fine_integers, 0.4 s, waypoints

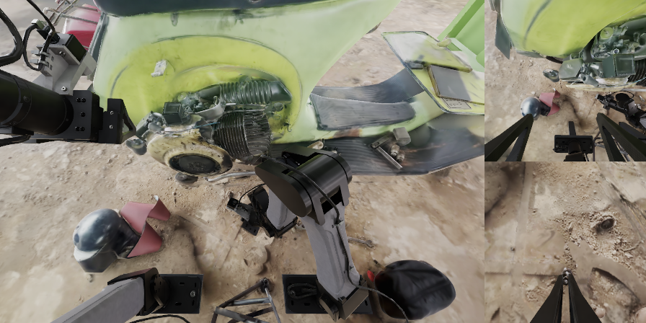R 221 -3 43, 20 48 -85, 90 -43 -3, 9. L 272 256 505, 48 1 -88, 0 -100 -1, 92. Camera 61 7 747, 51 -1 -86, 0 -100 1
22090,-259,4264,-23336,-14644,-6251,940,27222,25609,50451,-30292,-11,-7801,9200

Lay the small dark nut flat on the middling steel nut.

22073,-381,3700,-23369,-14628,-6198,476,27213,25602,50454,-30294,-7,-7801,9200
